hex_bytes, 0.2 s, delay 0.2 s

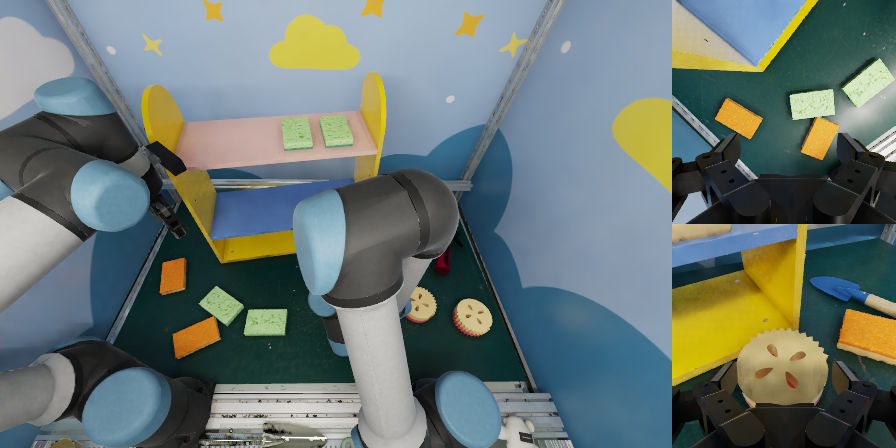R 62 738 466, 28 59 76, 94 0 -34, 85. L -368 472 381, 0 100 2, 77 1 -64, 85. Camera 800, 1 78 63, 100 -2 0

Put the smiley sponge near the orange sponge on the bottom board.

7717F185E800800800010800800800800800800004
